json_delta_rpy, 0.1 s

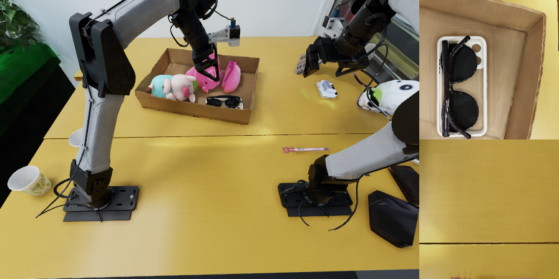R 269 -328 236, 32 0 -95, 0 -100 0, 92. L 352 -27 197, -2 -47 -88, -100 0 2, 92. Camera -198 3 551, 60 -1 -80, -2 -100 0

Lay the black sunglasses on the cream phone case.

{"right": {"grip": 0.98}, "left": {"position": {"x": 0.6, "y": -0.5, "z": 0.1}, "rotation": {"roll": 0.1, "pitch": -0.1, "yaw": 0.0}, "grip": 0.99}}
